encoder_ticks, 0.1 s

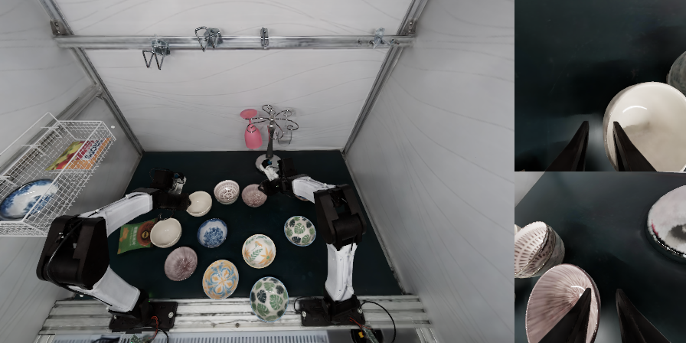R joints 15 119 78 -11 -27 -7, 471 -95 54, 40 59 -70, 60 -75 -28, 36. L joints -6 98 59 -24 6 -3, 391 245 54, 44 -16 -88, -12 -99 12, 33. Camera -62 -61 798, 64 -1 -76, -1 -100 0
2219,3396,2931,1925,1739,1968,36,1978,3162,2719,1775,2113,2018,33

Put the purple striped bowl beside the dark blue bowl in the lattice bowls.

2221,3400,2920,1941,1738,1971,36,1975,3159,2717,1791,2115,2014,32
